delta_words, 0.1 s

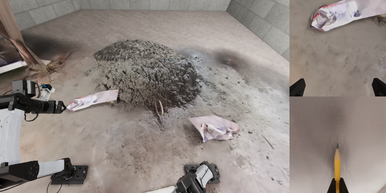R -46 823 -108, 0 100 -1, -45 1 89, 7. L -490 575 364, -2 89 46, 100 0 3, 95. Camera 872, 1 79 62, 100 -1 0

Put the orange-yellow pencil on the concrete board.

R right 1 down 11 away 1 tipaway 1 tipright 1 close 7 L open 1
